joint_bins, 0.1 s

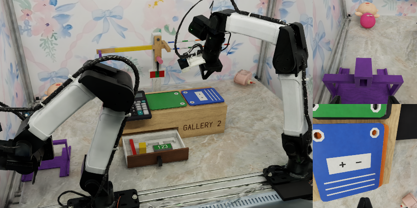R joints 32 107 109 -76 9 -60, 358 -114 218, 31 2 -95, 95 1 31, 0. L joints 85 71 31 -38 69 76, 177 479 134, 94 -2 -34, -2 -100 2, 49. Camera -658 297 701, 85 -19 -49, -21 -98 0

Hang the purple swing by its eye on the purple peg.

127 133 130 131 128 127 0 122 129 124 143 124 115 138
